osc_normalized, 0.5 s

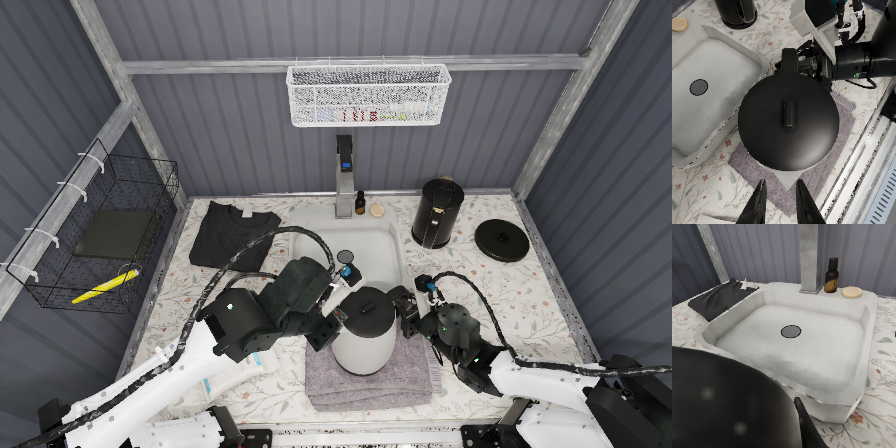R 284 -87 132, 81 52 -27, 51 -85 -11, 15. L 177 58 264, 39 -54 -75, -81 -58 0, 22. Camera -124 64 888, 64 -1 -77, -2 -100 -1

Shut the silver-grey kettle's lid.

[0.000, -0.004, -0.004, 0.005, -0.004, 0.001, 1.00, 0.003, 0.179, 0.200, -0.051, -0.041, 0.063, -0.15]
